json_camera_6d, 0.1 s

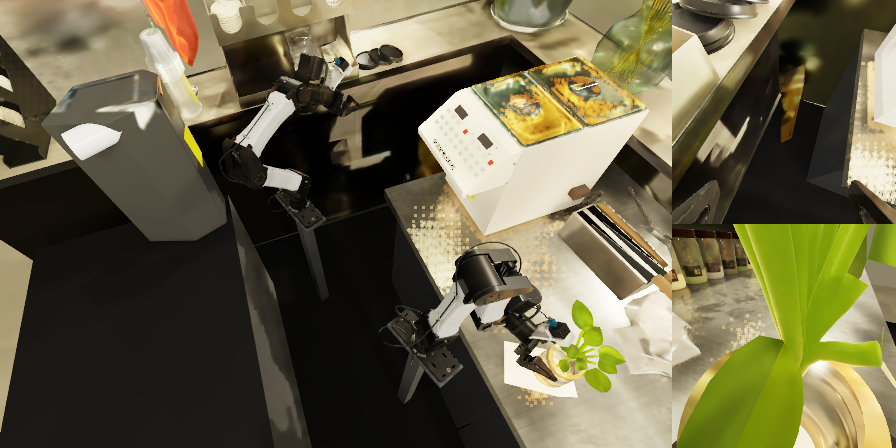R 544 339 904, 67 68 -30, -74 56 -37, 86. L 36 -396 1191, 70 -11 70, 60 61 -51, 95. Camera 1058, -8 -56 -82
{"right": {"position": [0.544, 0.339, 0.904], "rotation": [0.089, -0.470, -0.878, -0.741, 0.557, -0.374], "gripper": 0.086}, "left": {"position": [0.036, -0.396, 1.191], "rotation": [0.377, -0.781, -0.497, 0.601, 0.615, -0.511], "gripper": 0.095}}

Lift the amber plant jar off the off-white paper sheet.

{"right": {"position": [0.550, 0.334, 0.899], "rotation": [0.054, -0.460, -0.887, -0.727, 0.590, -0.350], "gripper": 0.045}, "left": {"position": [0.036, -0.396, 1.191], "rotation": [0.377, -0.781, -0.497, 0.601, 0.615, -0.511], "gripper": 0.095}}
